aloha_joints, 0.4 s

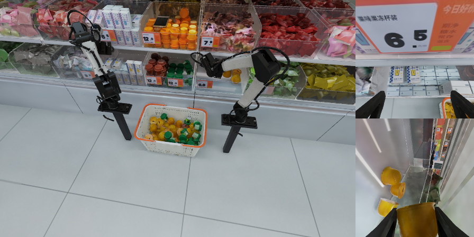R joints 51 79 45 -18 66 -43, 305 -266 561, 87 -38 -32, 31 -7 95, 56. L joints 41 40 65 -67 34 26, 192 442 686, 83 -2 -55, -2 -100 1, 94. Camera -677 -130 1198, 62 10 -78, 15 -99 -1
[0.713, 0.701, 1.129, -1.164, 0.593, 0.455, 1.00, 0.895, 1.384, 0.791, -0.318, 1.158, -0.757, 0.60]

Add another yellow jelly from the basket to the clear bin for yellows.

[0.713, 0.701, 1.129, -1.164, 0.593, 0.455, 1.00, 0.841, 1.572, 0.808, -0.259, 1.183, -0.602, 0.57]
